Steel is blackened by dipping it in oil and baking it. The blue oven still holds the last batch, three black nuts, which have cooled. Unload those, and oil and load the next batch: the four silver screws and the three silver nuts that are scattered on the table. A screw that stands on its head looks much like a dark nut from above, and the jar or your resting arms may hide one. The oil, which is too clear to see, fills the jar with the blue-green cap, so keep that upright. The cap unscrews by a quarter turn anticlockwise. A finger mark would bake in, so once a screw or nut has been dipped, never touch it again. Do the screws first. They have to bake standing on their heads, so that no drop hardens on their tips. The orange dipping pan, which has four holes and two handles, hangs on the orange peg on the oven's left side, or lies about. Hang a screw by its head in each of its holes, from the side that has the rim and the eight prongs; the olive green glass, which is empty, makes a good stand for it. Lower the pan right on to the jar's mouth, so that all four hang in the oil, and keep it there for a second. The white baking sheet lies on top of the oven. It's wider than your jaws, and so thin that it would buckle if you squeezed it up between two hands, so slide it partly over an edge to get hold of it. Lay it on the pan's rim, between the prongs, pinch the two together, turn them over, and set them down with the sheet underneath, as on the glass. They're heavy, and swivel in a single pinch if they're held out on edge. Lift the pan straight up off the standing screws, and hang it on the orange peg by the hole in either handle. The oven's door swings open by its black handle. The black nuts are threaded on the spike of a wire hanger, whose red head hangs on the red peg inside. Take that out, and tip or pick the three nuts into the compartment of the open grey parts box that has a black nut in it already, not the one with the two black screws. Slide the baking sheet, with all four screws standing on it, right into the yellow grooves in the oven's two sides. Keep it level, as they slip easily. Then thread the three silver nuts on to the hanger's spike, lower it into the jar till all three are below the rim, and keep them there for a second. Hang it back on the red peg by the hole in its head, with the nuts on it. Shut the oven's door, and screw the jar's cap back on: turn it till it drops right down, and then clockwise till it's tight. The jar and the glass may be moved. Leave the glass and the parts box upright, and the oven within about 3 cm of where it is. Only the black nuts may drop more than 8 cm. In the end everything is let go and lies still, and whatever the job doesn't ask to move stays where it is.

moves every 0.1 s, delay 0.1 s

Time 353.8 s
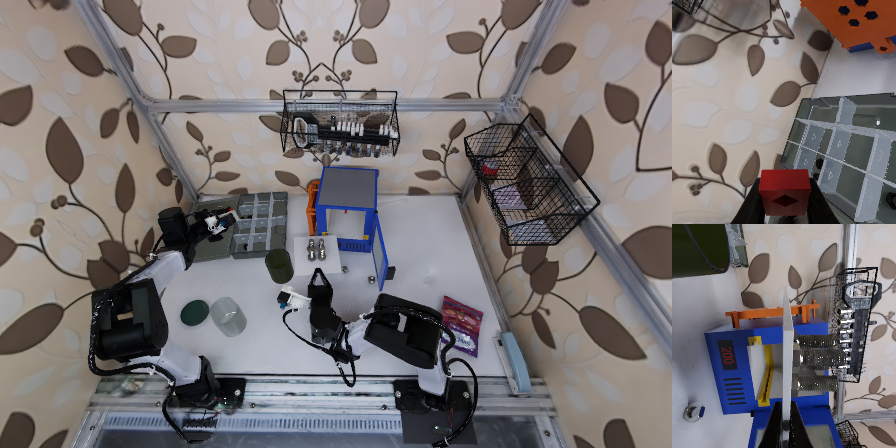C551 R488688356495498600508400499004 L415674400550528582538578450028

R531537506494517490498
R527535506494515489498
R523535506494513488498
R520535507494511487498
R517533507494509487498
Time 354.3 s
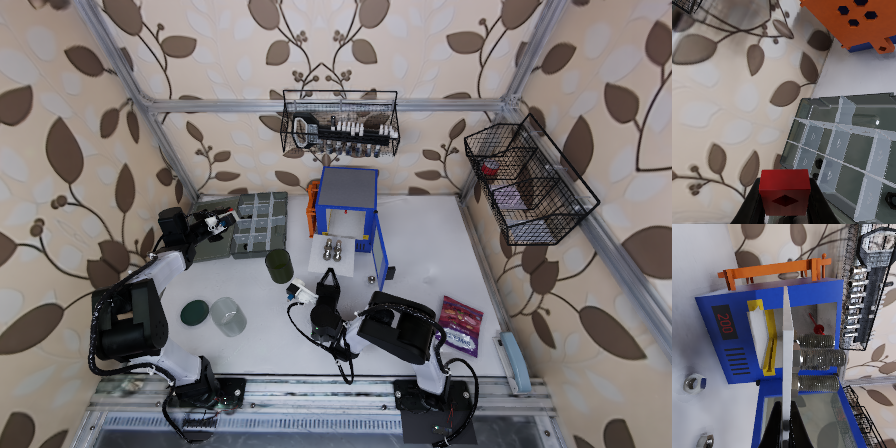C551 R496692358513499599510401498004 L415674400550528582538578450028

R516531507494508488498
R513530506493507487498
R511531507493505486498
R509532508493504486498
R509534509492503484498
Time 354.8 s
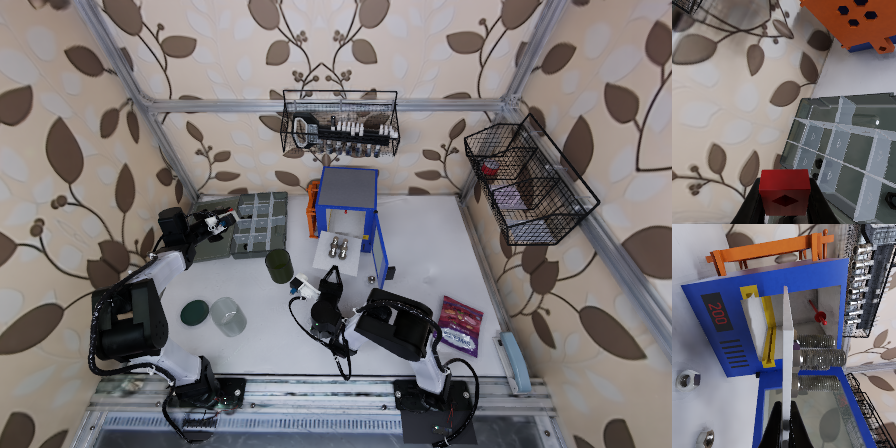C551 R499692360521499598513401496004 L415674400550528582538578450028

R508534507492502484498
R506532505492501484498
R504531503492501484498
R504531502492500485498
R504532502492500484498
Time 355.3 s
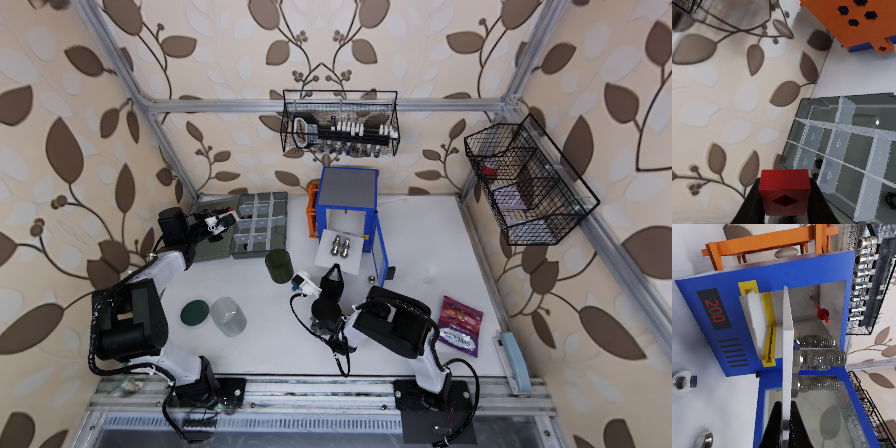C551 R500692362523499597513401496004 L415674400550528582538578450028

R505532501492500484498
R504530501492500485498
R504522500493500487498
R503515499495499490498
R503510499497499493498
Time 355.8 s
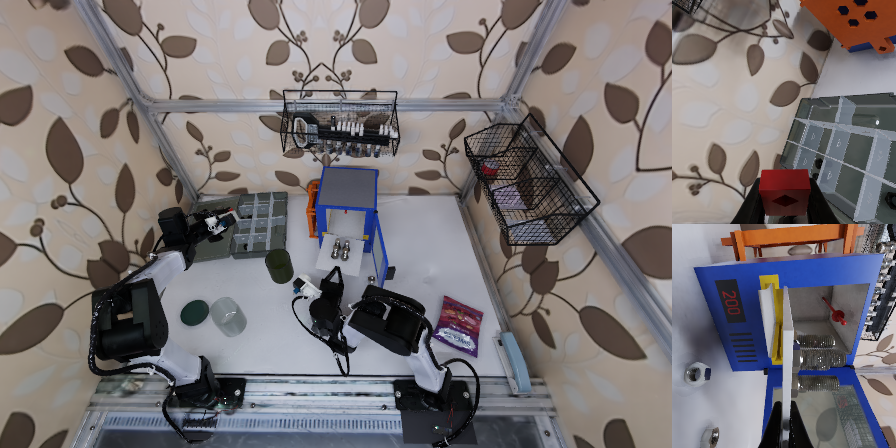C551 R501699362523502597504400501004 L415674400550528582538578450028

R502507499498500496498
R501503499
hold
hold
R501498500
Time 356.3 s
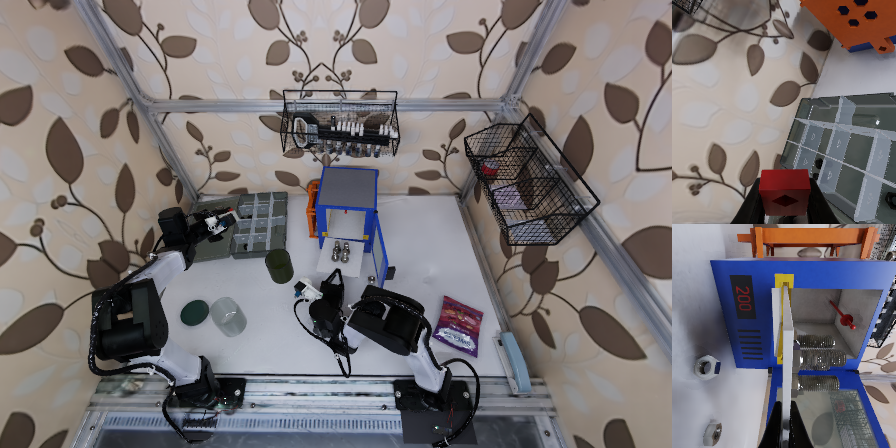C551 R501701362522503597499400503004 L415674400550528582538578450028

R501498500
R501498500
R501498500
R500498500
R500498500
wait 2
L500507500
R500499499 L500514500
L500529500
L500538501
L499531501
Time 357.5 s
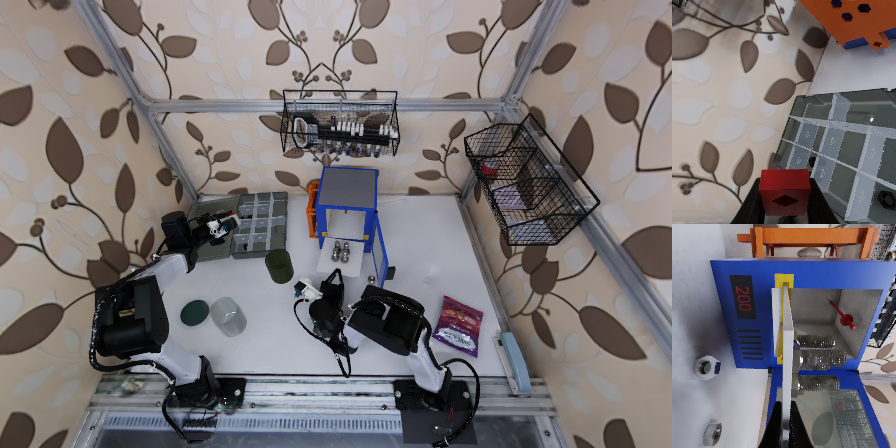C551 R501701362522503597499400503004 L415680400550529581538577449028

R500501500501501500498 L500526502503500501490
L500519503506500503490
R500502500501501500498 L500513503506500503490
R499503500 L501510501507502507490
R498502501501501500498 L502505501509503511490
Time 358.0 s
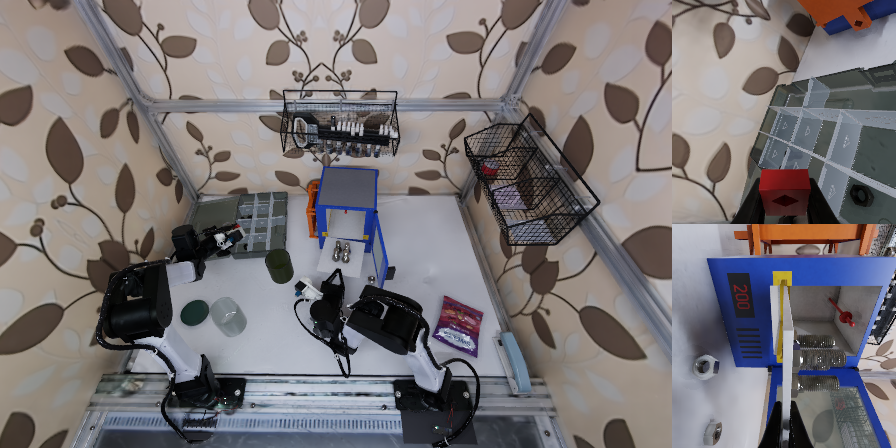C551 R502701362523502597500400502004 L415694399550530581538576448028

R498503502 L504502500512505515490
R498502503 L505504498512506518490
R497501503 L507505497513506520490
R496501504 L507505497513506522490
R496501505 L506505497513507522490
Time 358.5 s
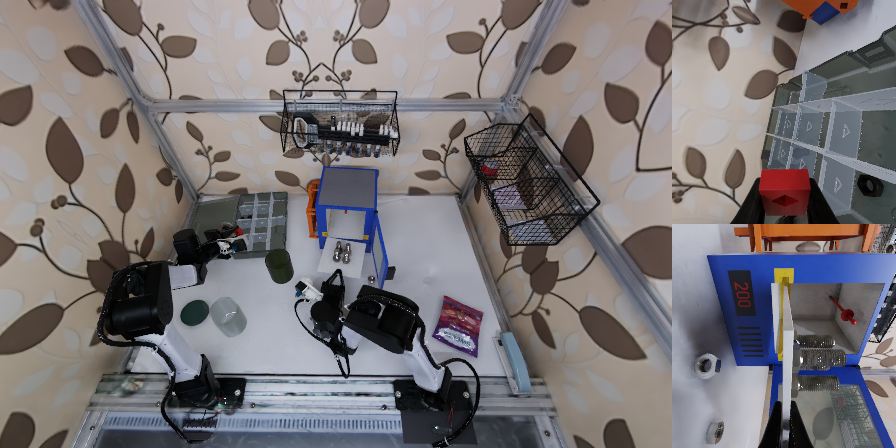C551 R502701362524501597500400501004 L415696398549529582522587457028

R497502505 L507506498513507522490
R498502506 L508506498513508522490
R498502506 L508508497513508523490
R497502506 L508507497513508523490
R496502505 L508507498513507522490
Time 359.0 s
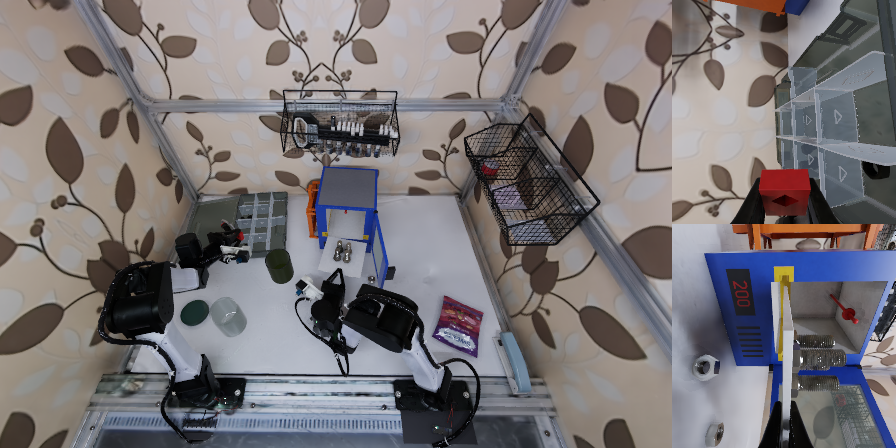C551 R502702363526501597501400501004 L415698397548529583496595469028

R495502504 L507506498511507519490
R495502504 L507506499509506517490
R496501503 L506504499507504512490
R496501503 L506506499503503508490
R496501503 L506507498500502504490
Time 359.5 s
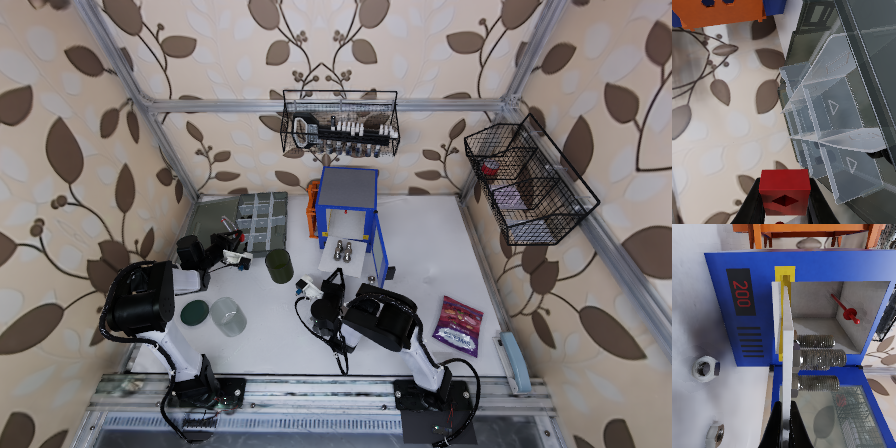C551 R502702363526501597501400501004 L416699397548527583475595483027

R496501502 L505507499499502502490
R497501501 L506507498
R498500500 L506507498
L505507498
L503505499
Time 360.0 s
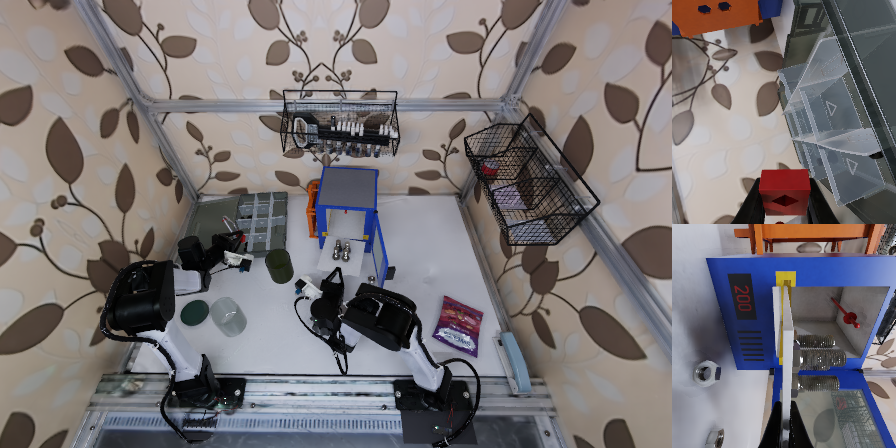C551 R501702364524501597500400501004 L417700396548527583472595485027

L501504499
L500503499
L500502499
L501502499
hold
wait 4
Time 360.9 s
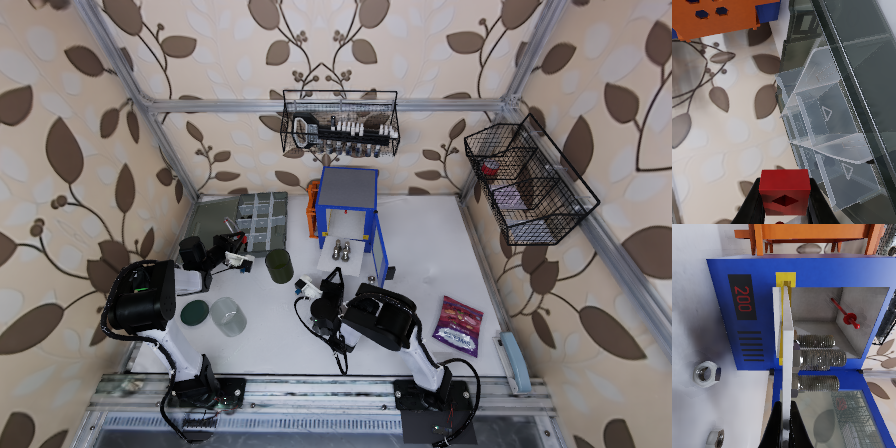C551 R501702364524501597500400501004 L417701396549528582472595484027

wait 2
R500500501
R500500502
R500500504
R500500507
R499500508
R498501508
R496502507
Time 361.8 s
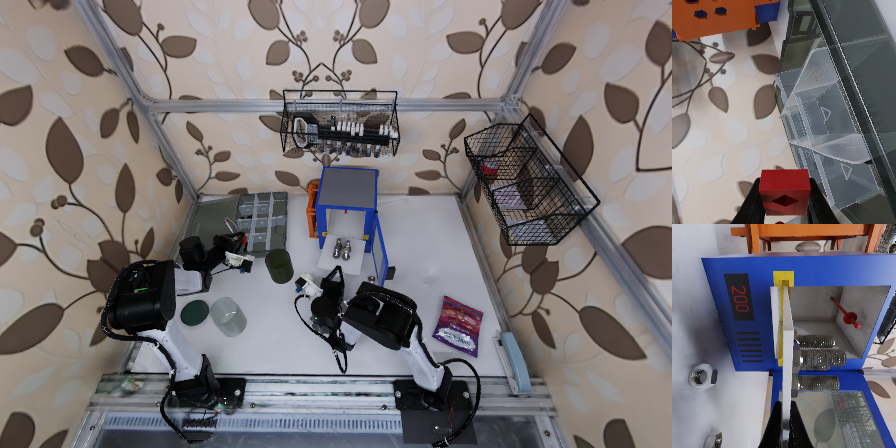C551 R502702365525501597501400501004 L417701396549529582472595484028

R495503507
R496503506
R497503504
R498502503
R498502502
